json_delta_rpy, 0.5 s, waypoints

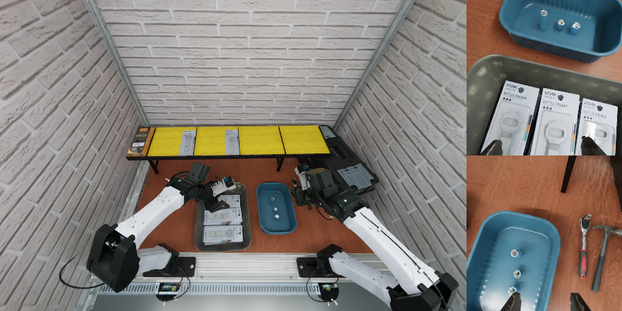R 248 -208 197, 61 16 -78, 27 -96 1, 42. L 226 93 157, 14 -64 -75, -96 -26 5, 59. Camera -124 61 886, 63 -1 -78, 0 -100 1

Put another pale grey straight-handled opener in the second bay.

{"right": {"position": {"x": 0.0, "y": -0.2, "z": 0.2}, "rotation": {"roll": 0.0, "pitch": -0.1, "yaw": 0.0}, "grip": 0.49}, "left": {"position": {"x": -27.2, "y": 11.2, "z": -57.2}, "rotation": {"roll": 0.5, "pitch": -1.6, "yaw": -10.8}, "grip": 0.68}}
